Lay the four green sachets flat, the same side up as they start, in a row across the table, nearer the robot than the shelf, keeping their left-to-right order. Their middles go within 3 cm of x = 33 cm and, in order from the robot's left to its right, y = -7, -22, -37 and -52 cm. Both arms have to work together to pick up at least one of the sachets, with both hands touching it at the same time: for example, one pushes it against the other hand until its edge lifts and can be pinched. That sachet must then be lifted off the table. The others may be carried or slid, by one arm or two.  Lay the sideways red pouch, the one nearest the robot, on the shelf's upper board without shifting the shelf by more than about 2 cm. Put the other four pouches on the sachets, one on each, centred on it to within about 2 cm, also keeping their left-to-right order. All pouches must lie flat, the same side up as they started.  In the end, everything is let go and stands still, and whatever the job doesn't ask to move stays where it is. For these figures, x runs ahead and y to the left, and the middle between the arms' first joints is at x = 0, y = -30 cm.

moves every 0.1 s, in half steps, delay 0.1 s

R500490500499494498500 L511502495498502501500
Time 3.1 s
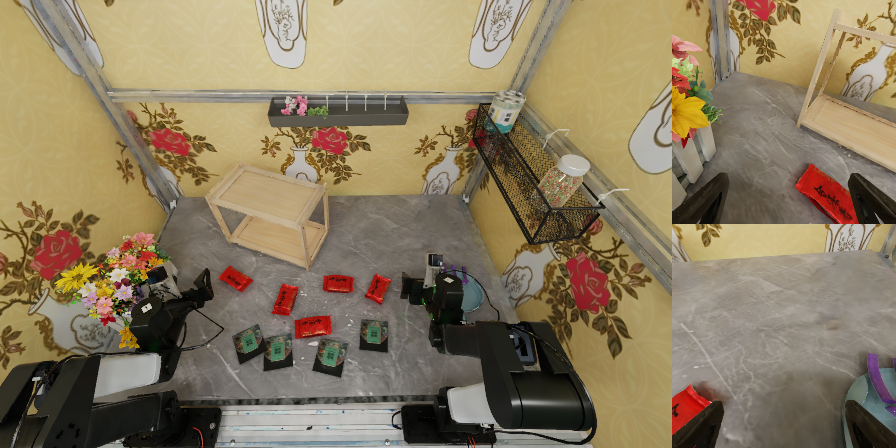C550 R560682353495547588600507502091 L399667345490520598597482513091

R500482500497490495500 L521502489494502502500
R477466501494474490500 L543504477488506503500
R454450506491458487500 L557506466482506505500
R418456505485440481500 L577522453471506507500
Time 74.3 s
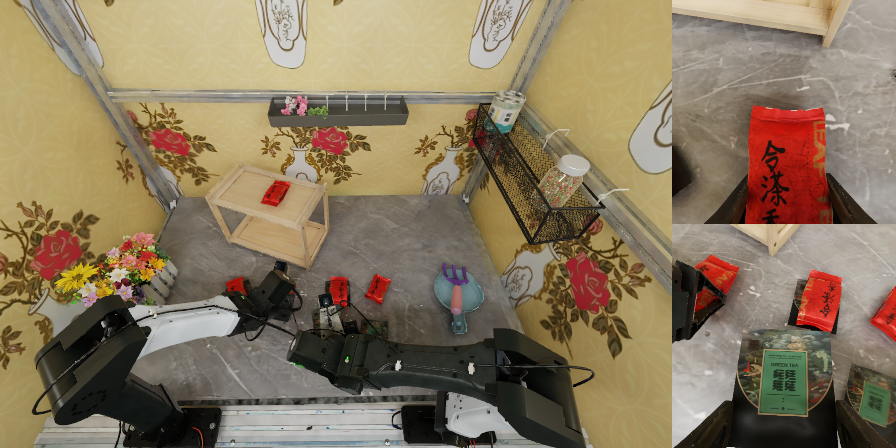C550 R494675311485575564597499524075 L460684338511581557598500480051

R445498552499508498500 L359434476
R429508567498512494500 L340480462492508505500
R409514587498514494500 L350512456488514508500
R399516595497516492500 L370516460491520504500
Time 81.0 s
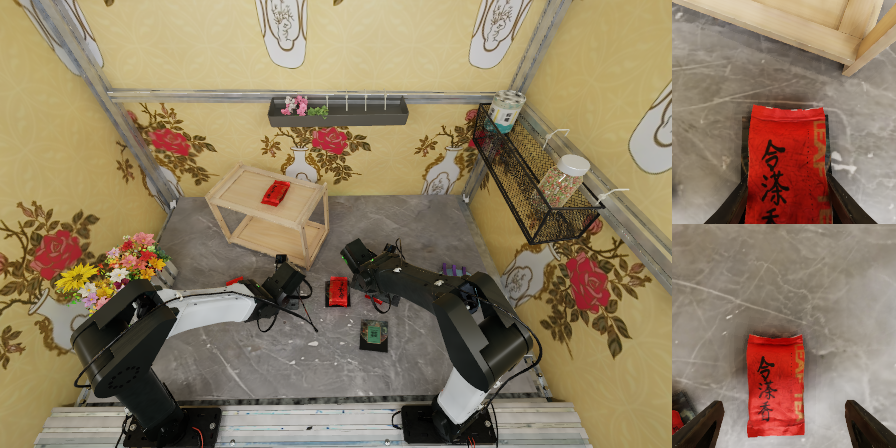C550 R531687345524590538589495456091 L462693343502584555600499499051

R486502497498498508500 L492512503506494506500
R486502497497496507500 L491512501504494507500
R488502496497498507500 L493512500504494507500
R488502496497498507500 L491512501504494507500
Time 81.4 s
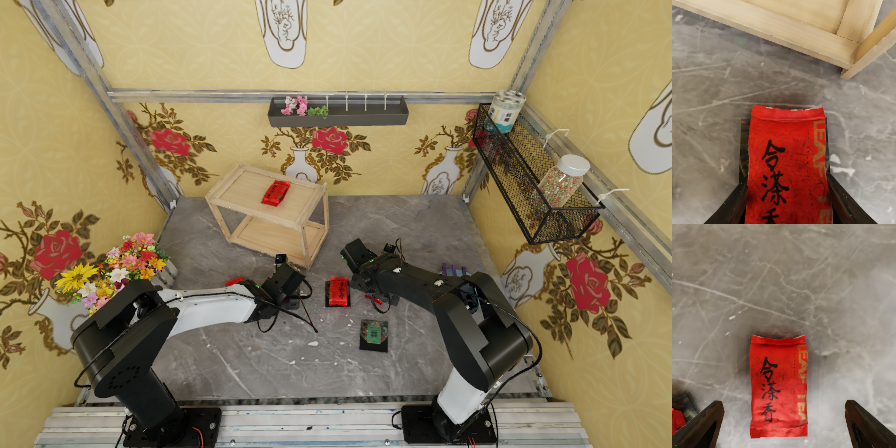C550 R531687346523590538590496456091 L462693344502583556600498499051

R488502496497498507500 L491512501503494508500
R488500496497498507500 L491512501503494508500
R488500496497498507500 L490512499503494508500
R489500498499498506500 L490512499503494508500
R491500496499498506500 L490512499503494508500
R492500498499498506500 L490512499503494508500
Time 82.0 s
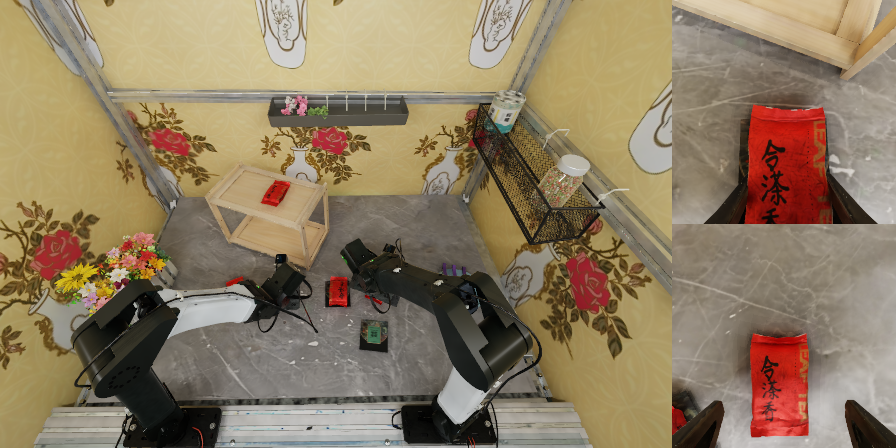C550 R530688346522590538590496456091 L462693344502583556600498499051

R492500498 L490512499503494508500
R492500498 L493510500503494505500
R491500496 L496506500
R491500496 L496502500
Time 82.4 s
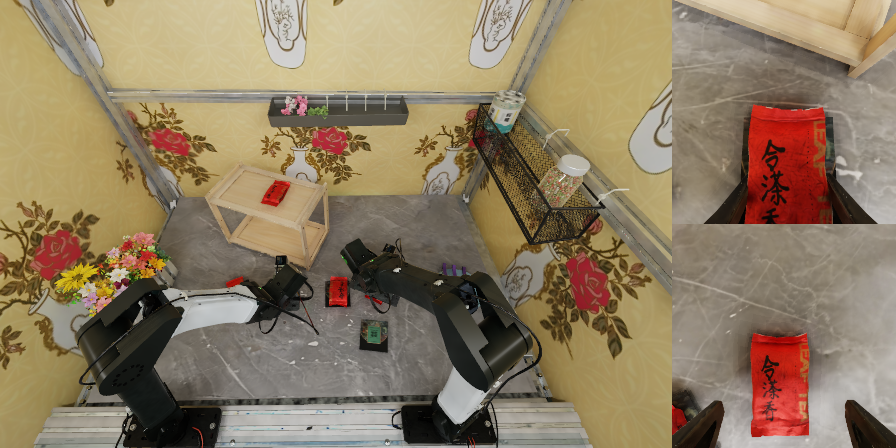C550 R530688345522590538590497456091 L461694344499583556600500501051

R492500498
R494498499
R494498499
R494498499
R494498499
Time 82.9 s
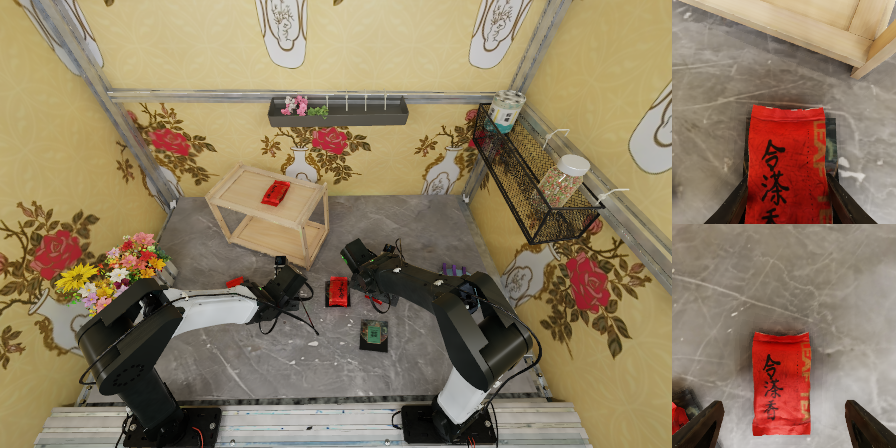C550 R530688345521590538590497456091 L461694344498582557600501502051

R494498499
R496498498
hold
hold
